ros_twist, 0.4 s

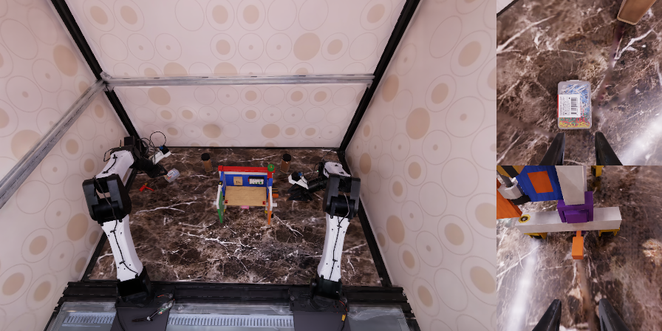R 417 -253 34, -5 82 -57, 99 -2 -11, 36. L 513 363 85, 38 -35 -86, -68 -73 0, 31. Camera -121 -72 885, 64 2 -77, 2 -100 -1

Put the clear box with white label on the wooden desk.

right_twist: {linear: {x: 0.000, y: 0.000, z: 0.000}, angular: {x: 0.00, y: 0.00, z: 0.00}}
right_gripper: {position: 0.034}
left_twist: {linear: {x: 0.000, y: 0.001, z: -0.003}, angular: {x: 0.00, y: 0.00, z: 0.00}}
left_gripper: {position: 0.031}
